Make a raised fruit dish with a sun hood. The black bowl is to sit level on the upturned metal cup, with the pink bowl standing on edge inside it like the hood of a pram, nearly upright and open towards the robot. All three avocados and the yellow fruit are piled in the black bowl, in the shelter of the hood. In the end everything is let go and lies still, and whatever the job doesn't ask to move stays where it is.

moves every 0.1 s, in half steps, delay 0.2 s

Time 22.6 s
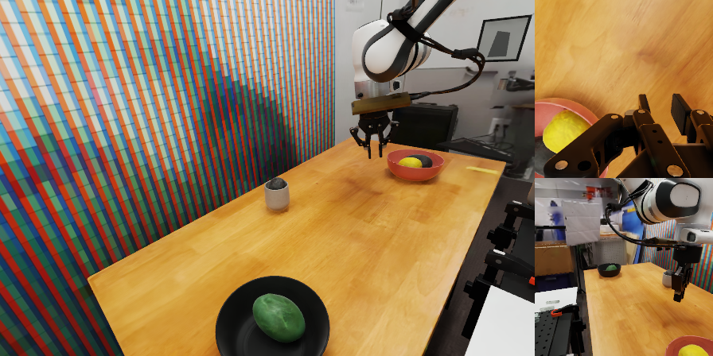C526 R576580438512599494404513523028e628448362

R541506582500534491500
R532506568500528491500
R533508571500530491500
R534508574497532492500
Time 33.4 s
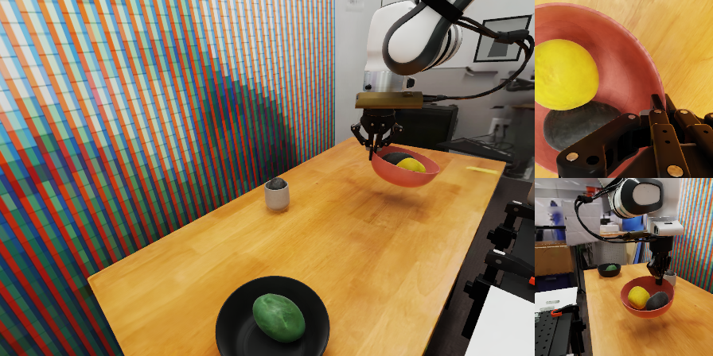C526 R563573414495600501403495524005e635438348

R449470433503480513495
R459474445503484511495
R456474441503482511495
R452472440503480513495
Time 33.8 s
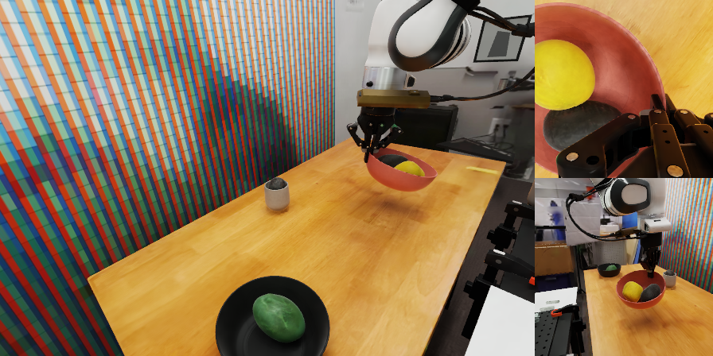C526 R557570405489599501402489515005e637437343

R447472432502478514495
R456474446501484512495
R453474442501484512495
R451472439500482513495
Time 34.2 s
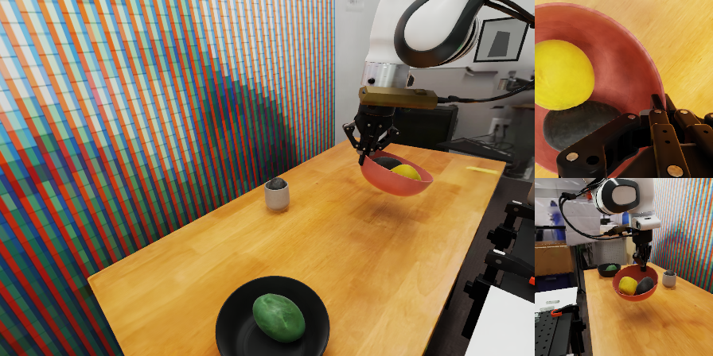C526 R550567395483599500401484505005e639435340

R443472431502478514495
R454476445501482512495
R451476441501482512495
R448474440500482513495
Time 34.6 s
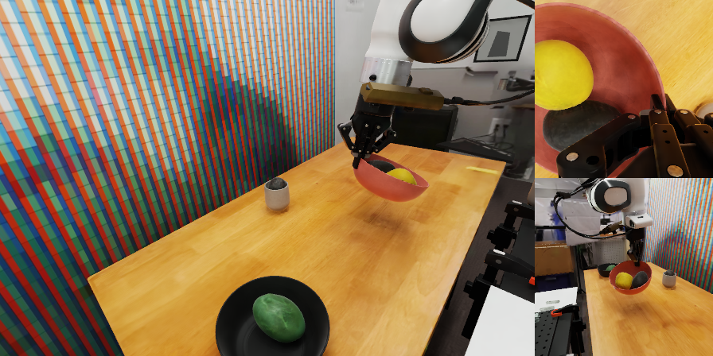C526 R544565385478597498403478495005e640434336

R441472431499480515495
R450476443498484513495
R450476440498482513495
R448476440497480514495
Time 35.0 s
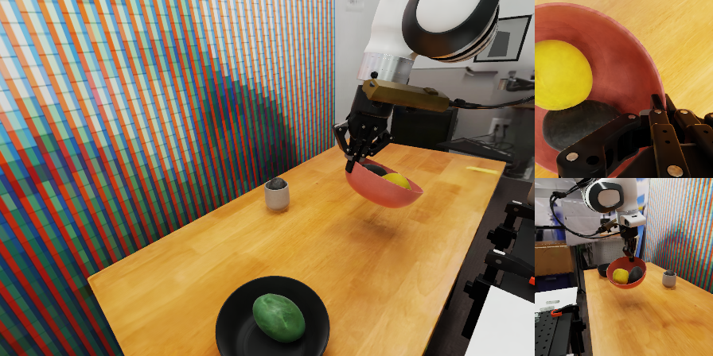C526 R537562375472596495405472486005e640434334

R441474431497478514495
R448478444498482513495
R442476441498482513495
R438474437497482514495
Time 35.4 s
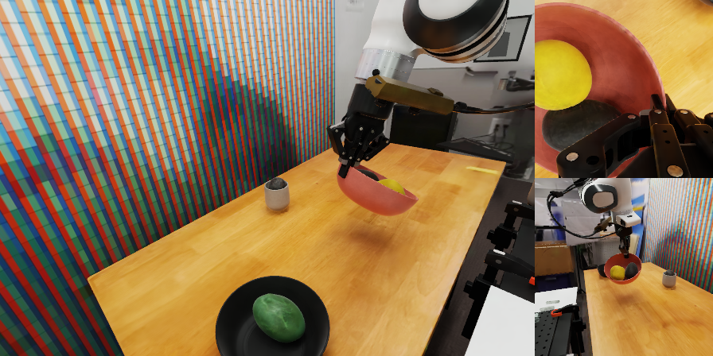C526 R532560366468594491409466477005e640434332

R428470430494478515495
R435474442495482513495
R432474440494482515495
R428476438493482514495
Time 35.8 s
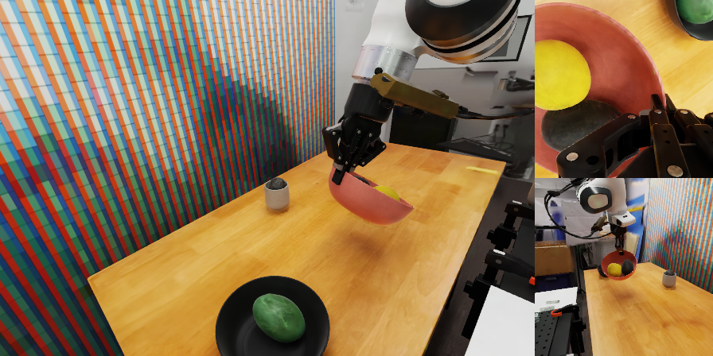C526 R526558356463592487414461468005e639434330

R420478428492478516495
R428482443492482512495
R424486438491482513495
R421488435489480512495
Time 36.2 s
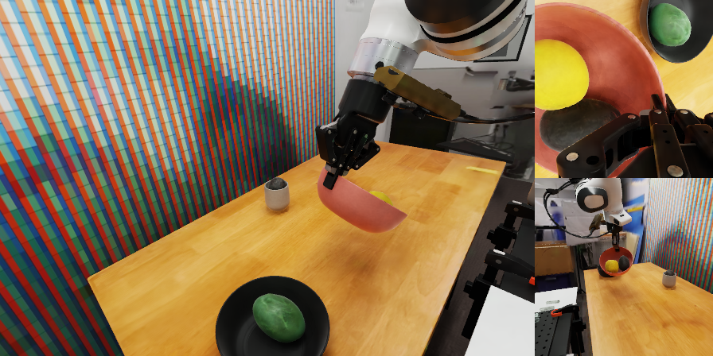C526 R520555346459589481420455461005e638434329

R415486425488478514495
R424488438489482512495
R422488433489480512495
R419486429487480511495
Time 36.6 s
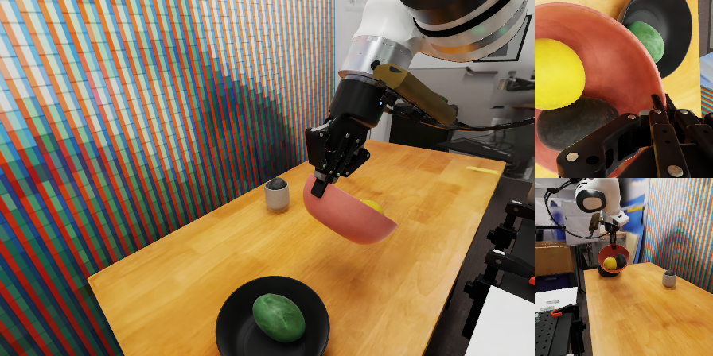C526 R513553337456586474427449455005e635435330

R415484420486476513495
R424486434487480511495
R423488431486480511495
R420488428484480510495
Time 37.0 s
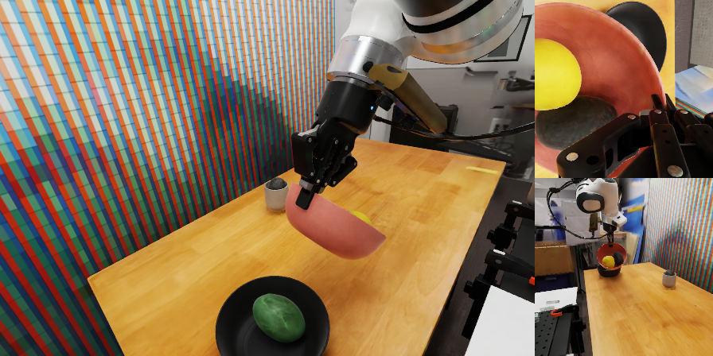C526 R507552327454583467434444449005e631437330

R414486418483476511495
R423488431484480510495
R422490429483480511495
R419490425483480511495
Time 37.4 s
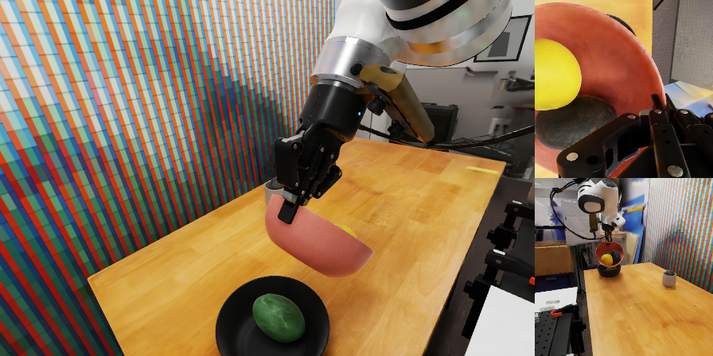C526 R500551317455579459442439446005e627439332

R416490419483478511495
R423490431484482510495
R426490438484482510495
R433490446485484508495
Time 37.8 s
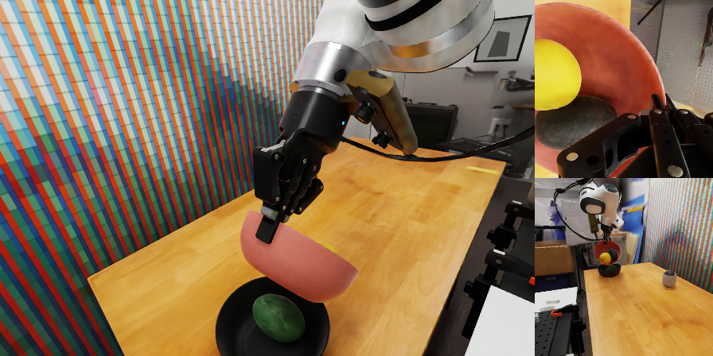C526 R493550307455575451451434443005e621442333

R438490450485486508495
R442490455486488506495
R447492459488490505495
R450492466488492505495
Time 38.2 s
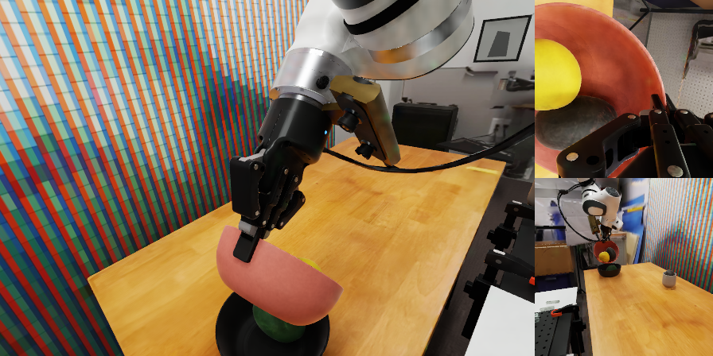C526 R489549301457572445457430443005e617445335

R455492470489492503495
R456492471489494503495
R458492472489494503495
R460492473491494504495
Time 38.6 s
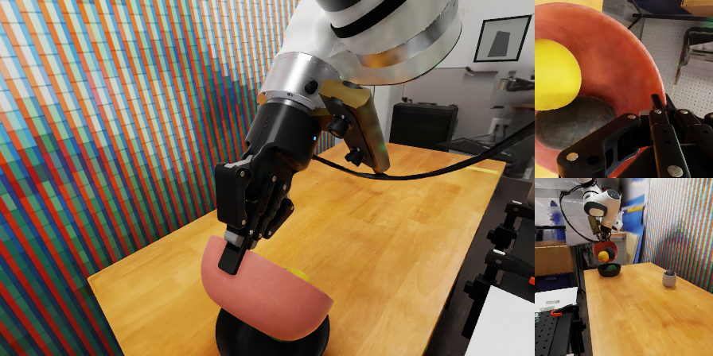C526 R486549298458570442460428443005e614447336

R463492476492494503495
R467492481492496503495
R469492486493496501495
R472494488493498501495
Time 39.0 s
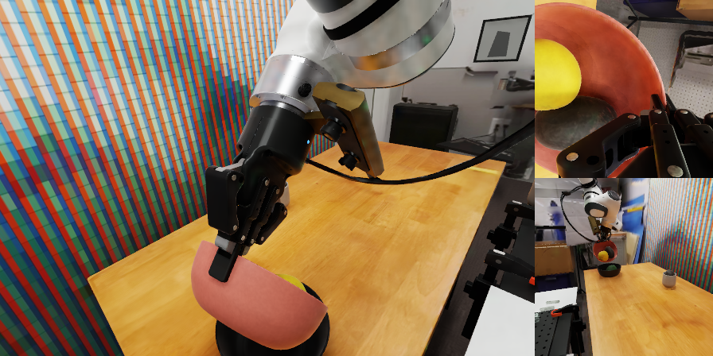C526 R484549296458569441462427443005e613448336

R471494490493498501495
R473494491493498501495
R475496492
R482498495
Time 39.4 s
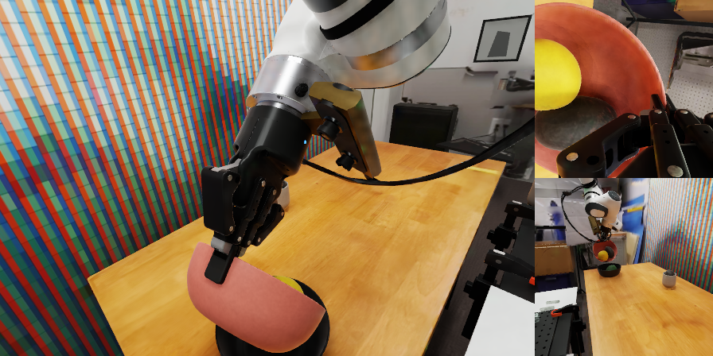C526 R483548295458568439462426444005e612448336

R489500499
R496500500
hold
R504498502
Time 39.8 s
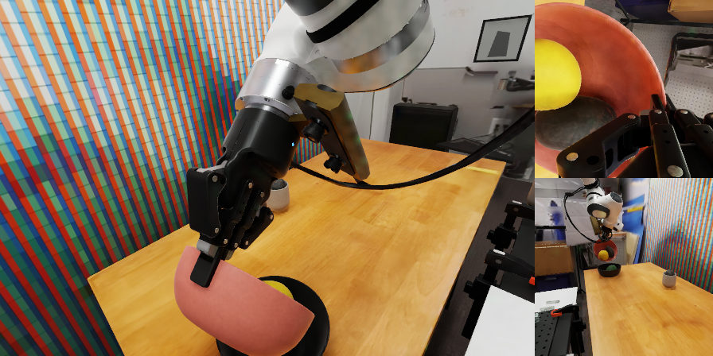C526 R480549294458566438463425445005e610450337

R504498500
R504498502
R504498502
R504498502
R504498500
R504498500
R504498500
R508500506493500505495
R511504510486500511495
R516508517479498514495
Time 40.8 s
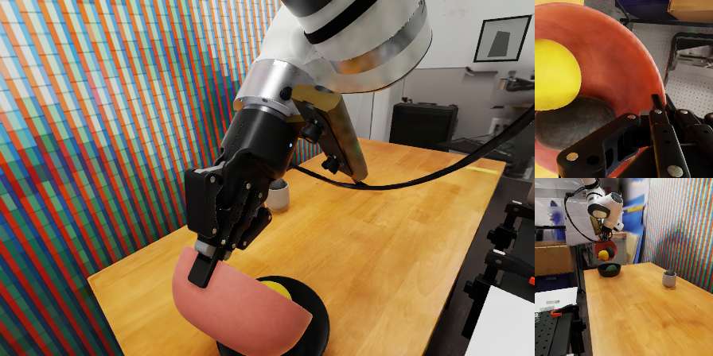C526 R480548294458566438463425446005e610450337

R519512521477498515495
R518518523476498517495
R515522519474498516495
R516532517474500516495
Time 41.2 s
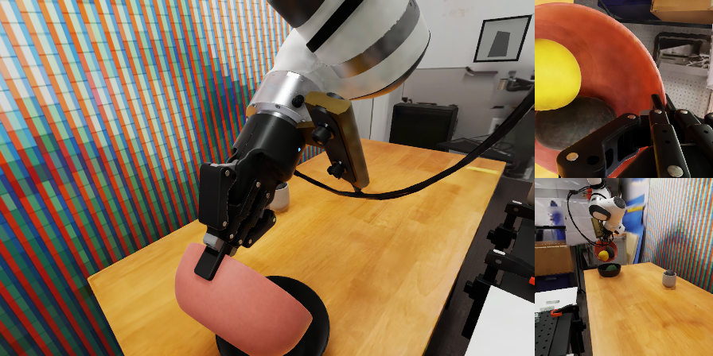C526 R482548297453555431469417454005e610451341

R517540515474500516495
R517544515477500515495
R517546515480500512495
R515540514486500511495
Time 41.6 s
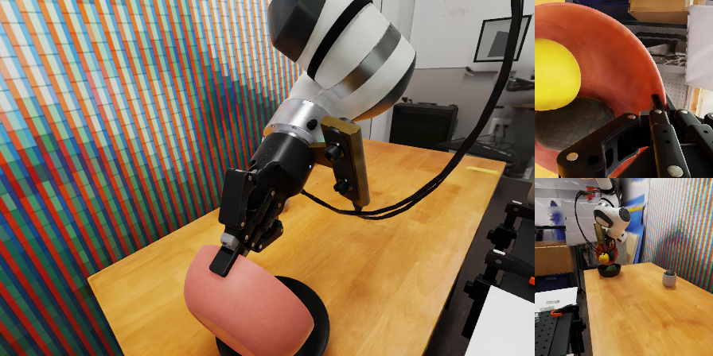C526 R484553300450543425476410465005e609454348

R513534514489500508495
R514528512490500506495
R515526510491500504495
R516526513491500504495
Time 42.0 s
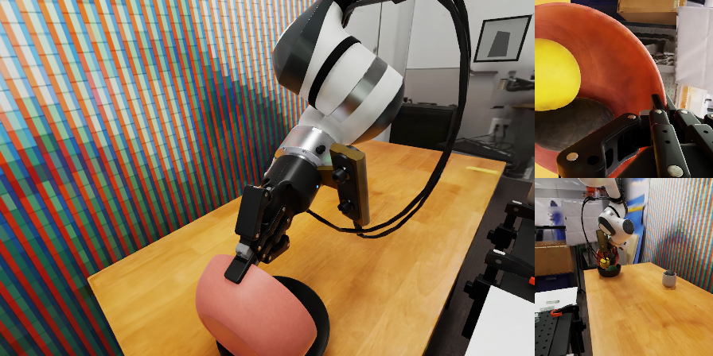C526 R486559303448536422480407470005e608458353

R516526513491502504495
R513520509494502504495
R513520509494502504495
R512518506494500504495
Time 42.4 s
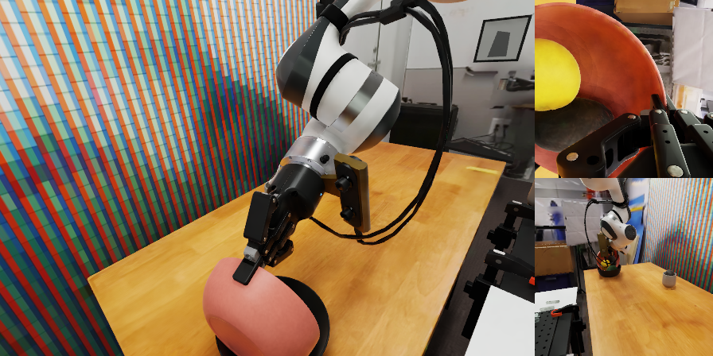C526 R487562306448533421482406472005e607460356

R512518506494500504495
R511516505494500504495
R511518505494502504495
R511520505494502504495
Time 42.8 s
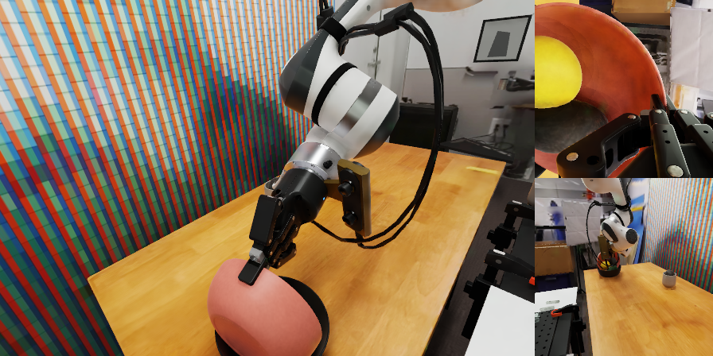C526 R489564307448531421483405474005e607461358

R511522505494502504495
R509518505
R508514502
R506512501
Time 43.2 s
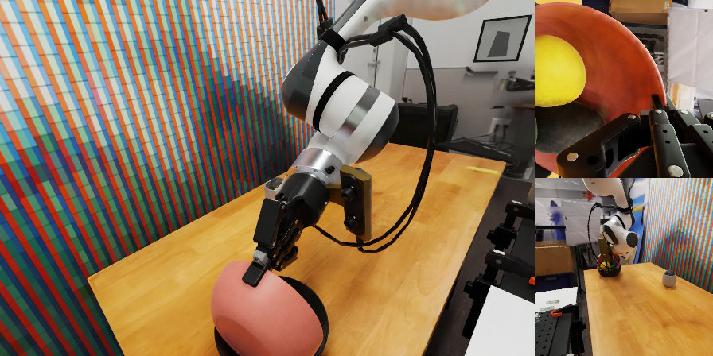C526 R489565308447528420485404476005e607462359

R506514501
R506514501
R506512501
R504512500
R504512500
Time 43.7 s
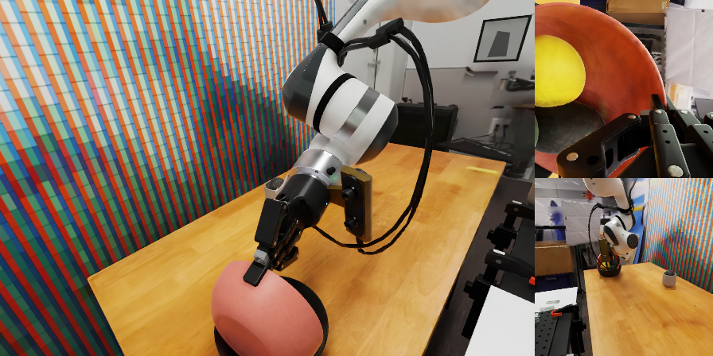C526 R489565308447528420486404476005e607463360

R504512500499500497527
R505512498499500497527
R504512497502500496525
R498502499503500499515
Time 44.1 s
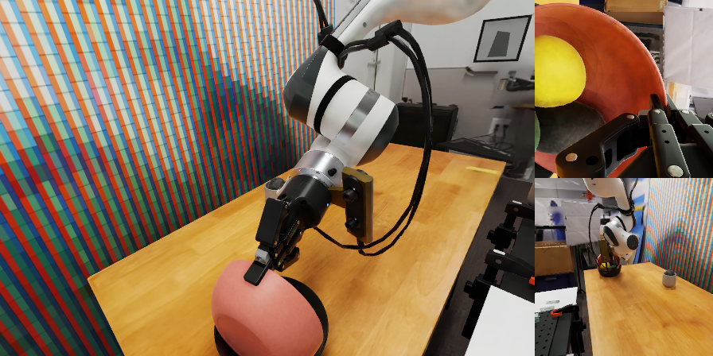C526 R490566308446527420485404478016e607463361

R496494498503500499506
R496488498
R496488498
R496490500
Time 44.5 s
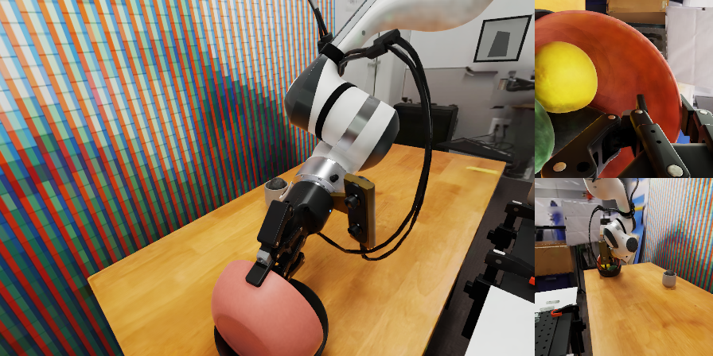C526 R491568308446527420484404478032e606464361

R496490503
R498492504
R499496502
hold
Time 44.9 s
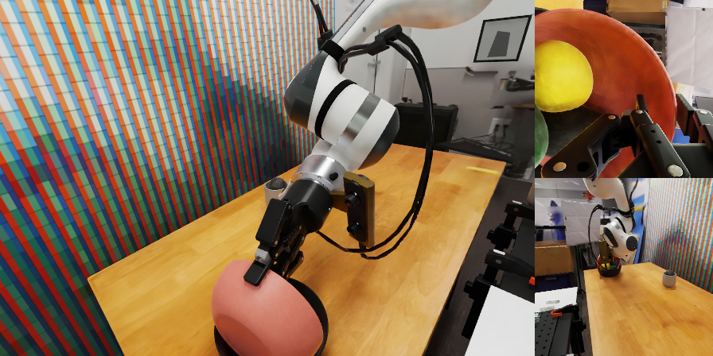C526 R490567308446527420485404477032e607464361

hold
hold
hold
hold
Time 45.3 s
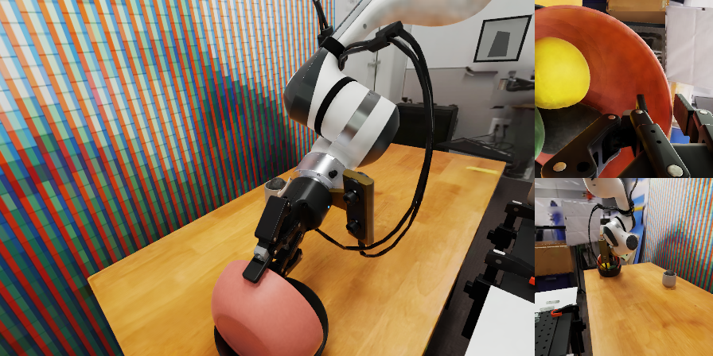C526 R490566308446528420485404477032e607463361

hold
hold
hold
hold
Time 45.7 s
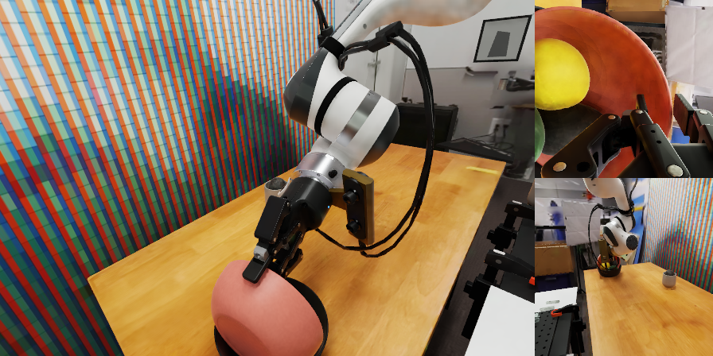C526 R490567308446528420484404477032e607463361

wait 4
R512492520
R525486540
R534480565502502496500
R541474582504504493500
R540474572504504493500
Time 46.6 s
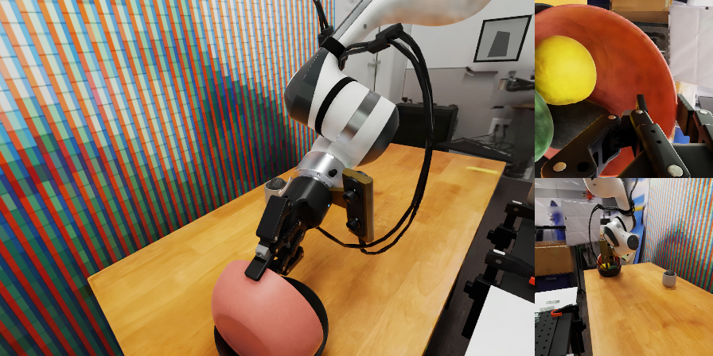C526 R491567312446530421483405476032e608462361

R532478573507508486500
R525484574512512477500
R520490566512512477500
R514494573515514474530
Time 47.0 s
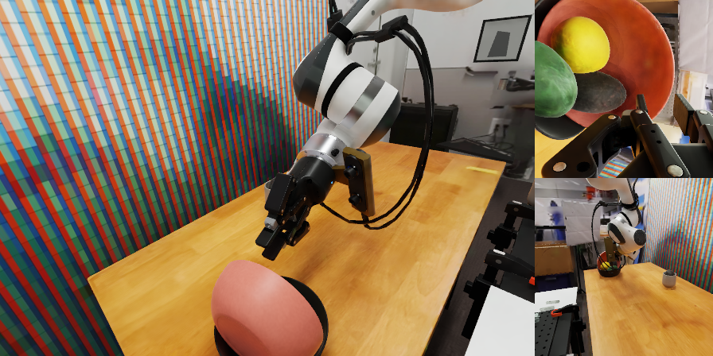C526 R494565326445537425475407473032e612458361

R514498577519516472530
R512502569518514473527
R510502573518516473518
R507504578519518472509
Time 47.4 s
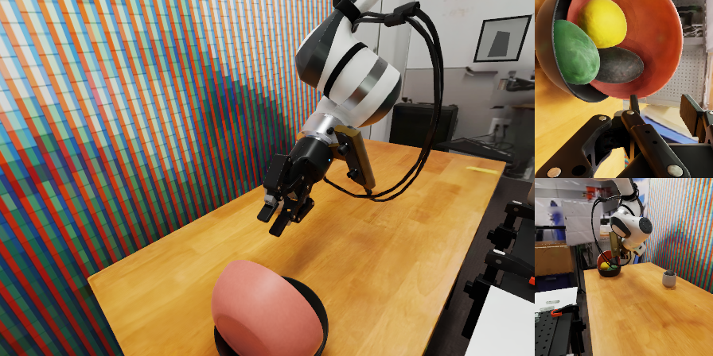C526 R495565338445551433461414467053e615454358

R505506570515516474500
R502504575515516474500
R499506580516518472500
R498508573515516476500
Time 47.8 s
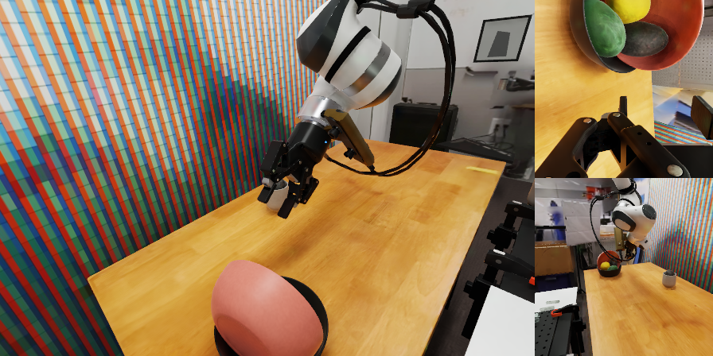C526 R496565350448564443446424463062e616451354

R497508577515516474500
R496510581516518472500
R496512574515516474500
R497512577515516474500
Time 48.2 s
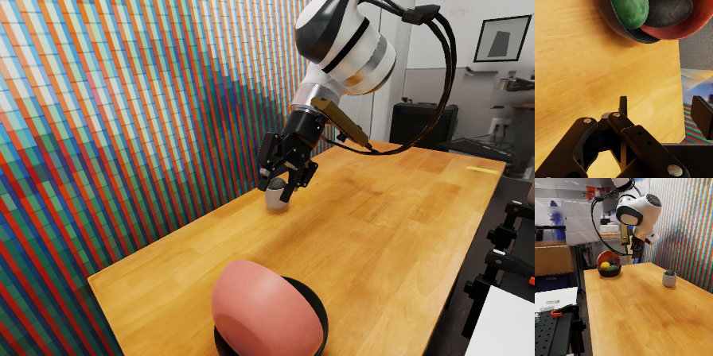C526 R497565363454576455433437461062e616450352

R496514581516518472500
R497516572513516475500
R495520576514516473500
R496526579513516471500
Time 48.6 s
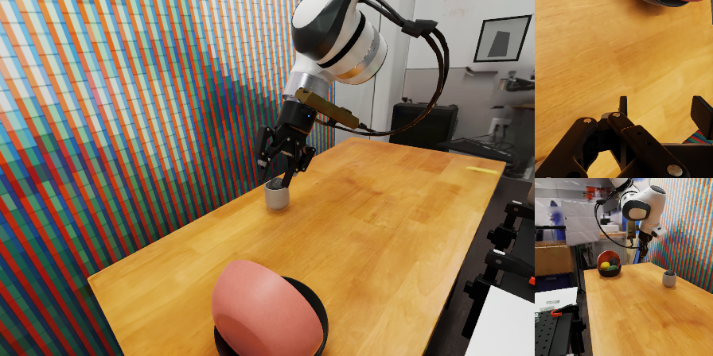C526 R497564376461586468422450463062e614451351

R495530572509512473500
R494532578510514471500
R495534585512514468500
R495534576510514471500
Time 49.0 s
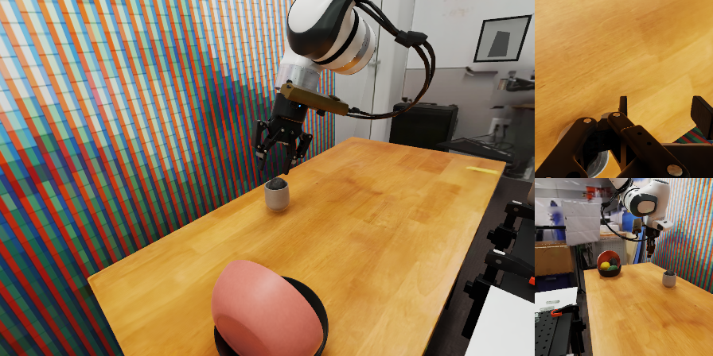C526 R497564387469593479413464466062e611453350

R493534580511514470500
R494536578511514470500
R495536576511514470500
R493536553505508478500
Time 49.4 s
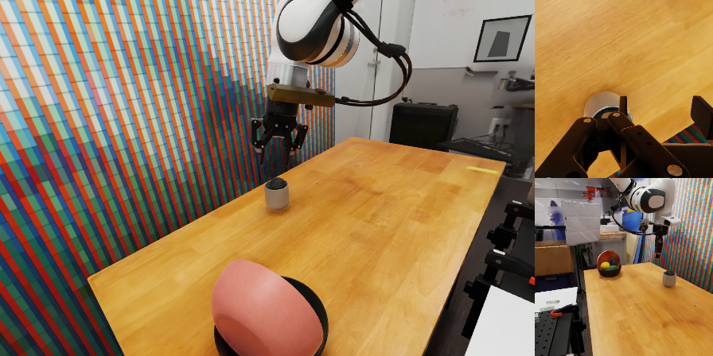C526 R497564400481598490406479472062e607457351

R492536546504506479500
R495536540503506481500
R498534539503506481500
R498534535502504483500
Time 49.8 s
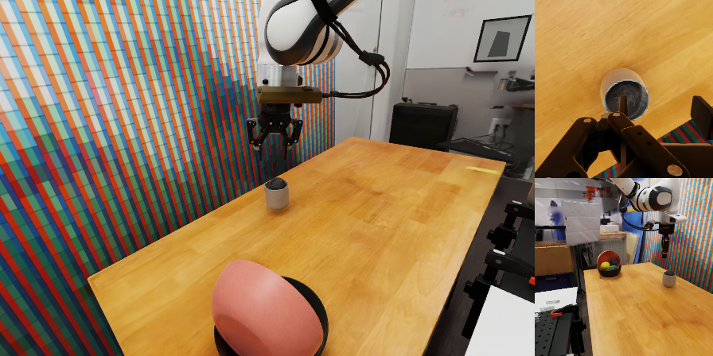C526 R497565408489599496404488476062e602463352

R501534530501504485500
R501534525500502487500
R502532523500502487500
R502532521500502487500
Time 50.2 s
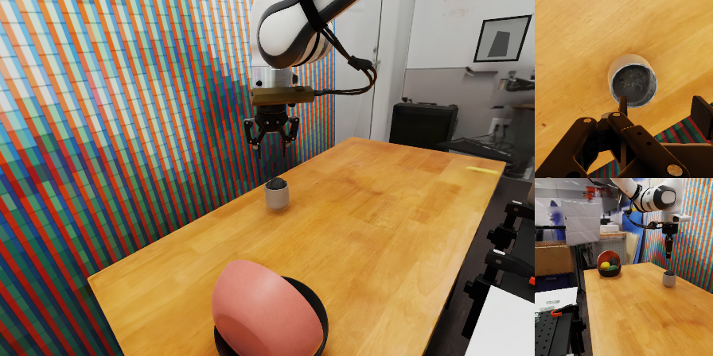C526 R496566412494600500402494479062e600467353

R502532521500502487500
R503532515497500487500
R503532511497500489500
R504532506496498491500
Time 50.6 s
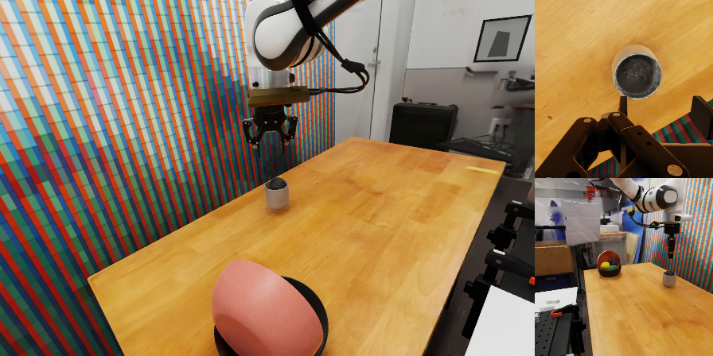C526 R496566415497600502402497481062e598469353

R504530505495498493500
R508530502495498493500
R508530502495498493500
R505526503496498495500
